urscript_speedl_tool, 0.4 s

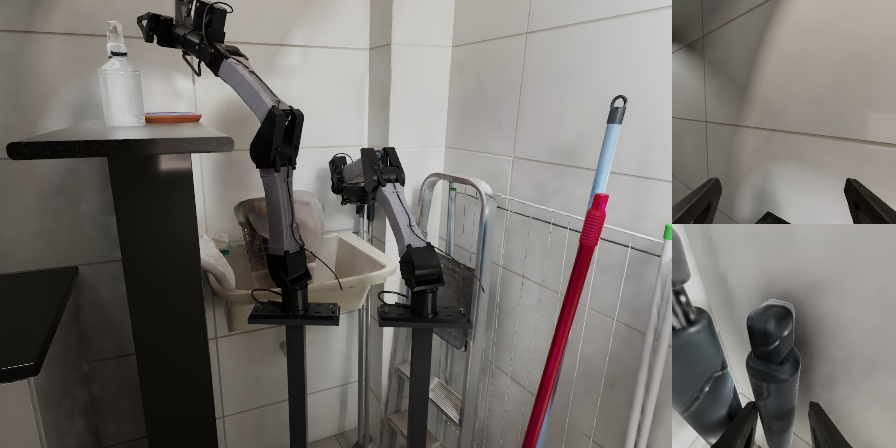R 121 327 1559, 60 37 71, 79 -10 -60, 38. L -444 -194 1198, -76 -37 53, 57 1 82, 92. Camera 476, 0 26 97, 100 0 0

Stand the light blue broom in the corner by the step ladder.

speedl(in_tool([-0.011, 0.010, -0.060, 0.38, 0.04, -0.16]), a=5) # right
rq_move(154) # right
speedl(in_tool([0.000, 0.000, 0.000, 0.00, 0.00, 0.00]), a=5) # left
rq_move(0) # left
